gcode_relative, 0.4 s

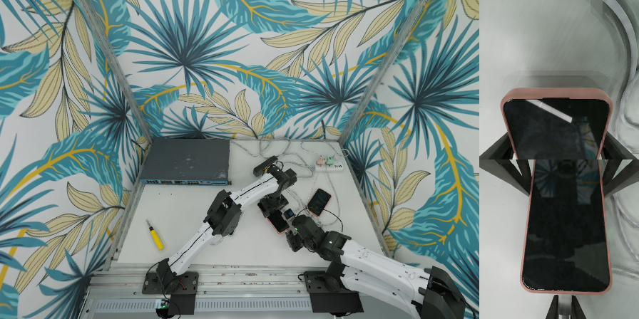R 169 -161 51, 46 29 -84, 51 -86 -2, 9. L 271 -104 41, -15 -6 -99, 49 -87 -2, 74. Camera -106 59 897, 62 -2 -78, -1 -100 1

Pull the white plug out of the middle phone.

T1 G91 G1 X-3.7 Y-0.6 Z0.7 A0.1 B-0.2 C0.2 S0.0
T2 G91 G1 X-0.9 Y0.8 Z0.4 A-0.8 B1.5 C-0.4 S59.5
